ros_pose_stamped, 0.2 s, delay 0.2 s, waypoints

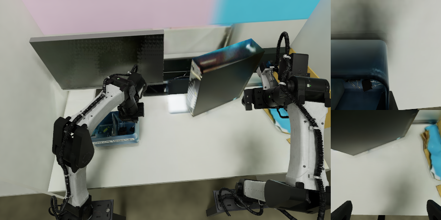R 278 -353 301, 48 1 -88, 1 -100 0, 94. L 339 97 106, -4 -8 -100, -1 -100 8, 2. Camera -86 -10 889, 51 -3 -86, -8 -100 -1
right_pose: {position: {x: 0.2777, y: -0.3527, z: 0.3014}, orientation: {x: -0.969, y: -0.002, z: -0.246, w: 0.003}}
right_gripper: {position: 0.0940}
left_pose: {position: {x: 0.3390, y: 0.0970, z: 0.1062}, orientation: {x: 0.999, y: -0.006, z: -0.018, w: 0.041}}
left_gripper: {position: 0.0025}

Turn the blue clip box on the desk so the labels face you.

right_pose: {position: {x: 0.2777, y: -0.3526, z: 0.3015}, orientation: {x: -0.969, y: -0.002, z: -0.246, w: 0.003}}
left_pose: {position: {x: 0.3680, y: 0.1051, z: 0.1099}, orientation: {x: 0.995, y: 0.098, z: 0.013, w: 0.025}}
left_gripper: {position: 0.0000}
